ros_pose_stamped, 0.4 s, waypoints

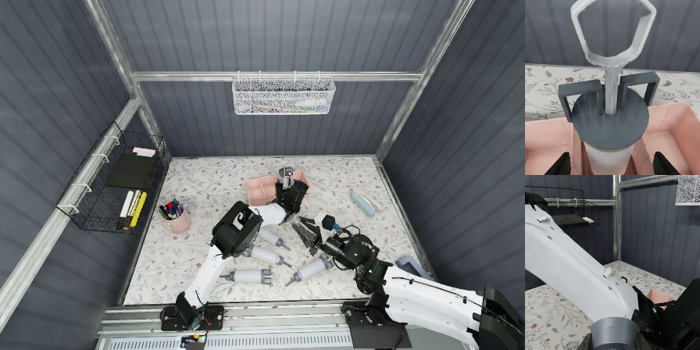R 212 -48 259, 64 77 5, 77 -64 0, 31. L 507 -44 101, 95 3 -30, 4 -100 3, 59. Camera -127 74 900, 64 -1 -77, -2 -100 0
right_pose: {position: {x: 0.2117, y: -0.0476, z: 0.2591}, orientation: {x: -0.624, y: -0.294, z: -0.655, w: 0.308}}
right_gripper: {position: 0.0312}
left_pose: {position: {x: 0.5066, y: -0.0435, z: 0.1007}, orientation: {x: -0.807, y: -0.025, z: -0.590, w: 0.001}}
left_gripper: {position: 0.0594}

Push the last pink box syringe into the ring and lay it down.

right_pose: {position: {x: 0.2117, y: -0.0477, z: 0.2589}, orientation: {x: -0.624, y: -0.294, z: -0.655, w: 0.309}}
right_gripper: {position: 0.0200}
left_pose: {position: {x: 0.5351, y: -0.0409, z: 0.0941}, orientation: {x: -0.813, y: -0.009, z: -0.582, w: 0.011}}
left_gripper: {position: 0.0604}
